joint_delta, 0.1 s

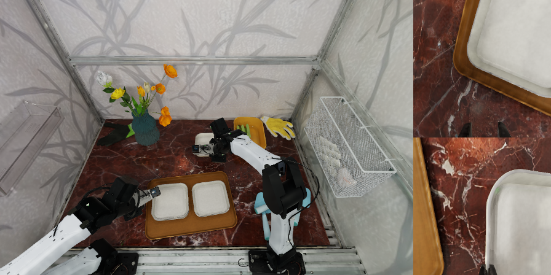R joints 29 110 88 -42 -7 -65, 410 -78 112, 34 30 -89, 93 0 36, 3. L joints -36 47 38 -49 -11 36, 195 202 128, 54 -15 -83, -80 -40 -45, 22. Camera -123 -43 864, 65 -1 -76, -1 -100 0

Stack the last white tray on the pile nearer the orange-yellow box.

R497421453447495483497 L536572555511511493501
